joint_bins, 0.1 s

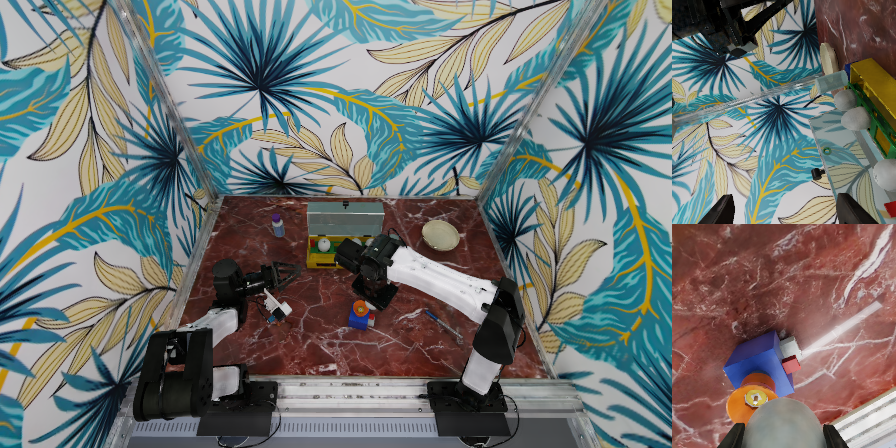R joints 54 103 93 -82 7 92, 211 -57 156, 6 -9 -99, -61 -79 4, 44. L joints 4 75 20 49 73 113, 275 156 194, 35 -94 -4, 25 13 -96, 58. Camera -106 55 889, 62 -1 -78, 0 -100 1

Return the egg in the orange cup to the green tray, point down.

122 126 126 130 115 125 111 128 128 128 128 128 128 161
